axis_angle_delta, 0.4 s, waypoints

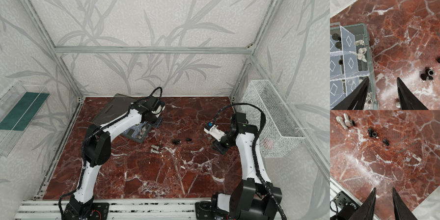R 258 -311 154, 27 27 -93, 69 -72 -1, 31. L 452 -12 90, 41 -25 -88, -56 -83 -2, 55. Camera -118 -62 888, 64 0 -77, 0 -100 0

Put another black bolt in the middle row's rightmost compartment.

right position: 0.0 0.0 0.0; gripper: 3.1
left position: -5.3 -2.7 2.7; rotation: -0.10 0.11 -0.99 2.9; gripper: 5.6
